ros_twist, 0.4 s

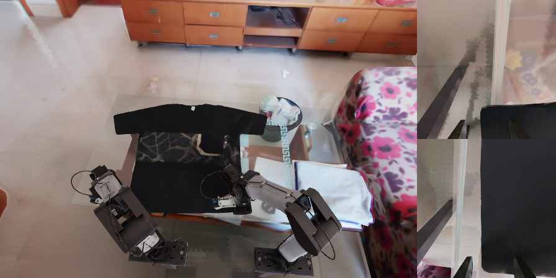R 182 -67 23, 0 0 -100, 99 15 0, 41. L 148 386 24, 0 1 -100, 100 0 0, 41. Camera -135 38 975, 56 4 -83, 7 -100 0

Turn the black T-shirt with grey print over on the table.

right_twist: {linear: {x: 0.000, y: 0.000, z: -0.017}, angular: {x: 0.00, y: 0.00, z: 0.00}}
right_gripper: {position: 0.040}
left_twist: {linear: {x: 0.000, y: -0.002, z: -0.017}, angular: {x: 0.00, y: 0.00, z: 0.00}}
left_gripper: {position: 0.040}
